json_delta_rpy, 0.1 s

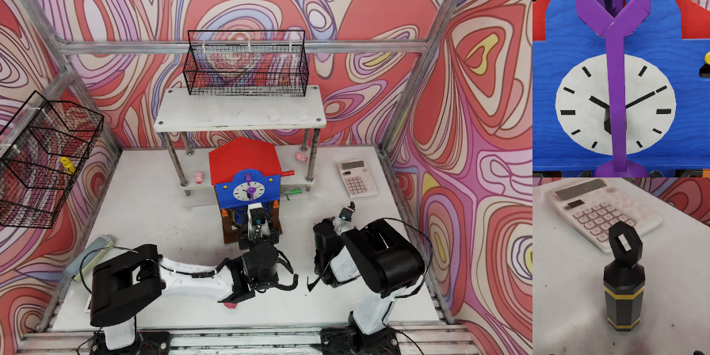R 334 -317 54, 80 -50 -34, -53 -85 0, 68. L 280 -28 227, 99 17 0, 17 -99 0, 29. Camera -123 -58 873, 63 -1 -78, -2 -100 -1

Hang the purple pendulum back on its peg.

{"left": {"position": {"x": 0.0, "y": 0.1, "z": -0.5}, "rotation": {"roll": 0.1, "pitch": 0.0, "yaw": 0.0}, "grip": 0.00}}
